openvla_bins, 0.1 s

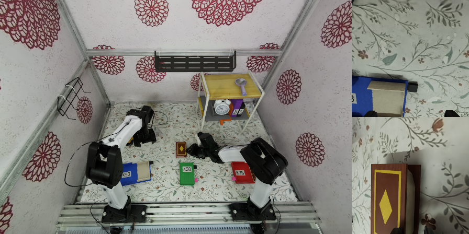R 79 208 939, -64 16 76, 74 41 54, 24. L -163 147 854, -1 61 79, 96 -22 18, 61. Camera 880, 0 -64 -77

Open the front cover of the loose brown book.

125 129 127 128 129 130 66 128 128 128 128 128 128 165
